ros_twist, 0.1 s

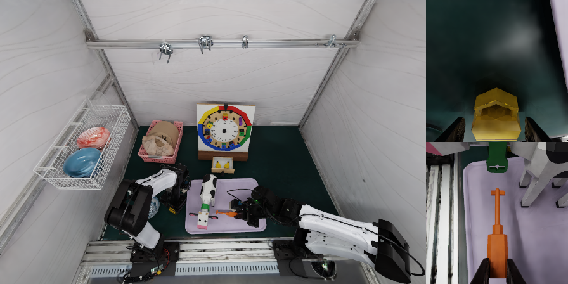R 116 -45 107, 12 70 -71, 99 -14 2, 19. L 176 252 23, -23 14 -96, -50 -87 -1, 57. Camera -121 64 881, 64 -1 -77, -2 -100 0

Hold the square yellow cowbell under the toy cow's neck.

right_twist: {linear: {x: 0.000, y: 0.000, z: 0.000}, angular: {x: 0.00, y: 0.00, z: 0.00}}
right_gripper: {position: 0.007}
left_twist: {linear: {x: -0.005, y: 0.001, z: 0.001}, angular: {x: 0.01, y: 0.04, z: -0.06}}
left_gripper: {position: 0.027}
